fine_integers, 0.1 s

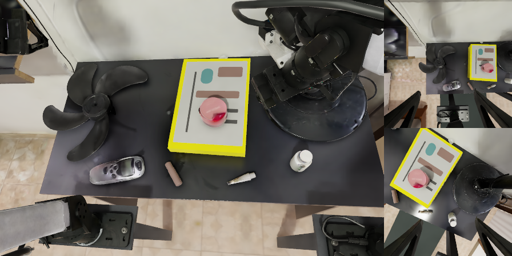R 290 -116 246, 30 12 -95, 48 -88 4, 92. L 273 346 423, 50 -2 -86, -2 -100 1, 92. Camera -13 -2 715, 40 13 -91, 6 -99 -12
28970,-11600,24581,-29566,-7661,-5082,9180,27276,34614,42281,30206,-239,8158,9180

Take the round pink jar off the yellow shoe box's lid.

29209,-8987,22415,-29494,-8490,-4795,9180,27277,34614,42284,30205,-239,8160,9180
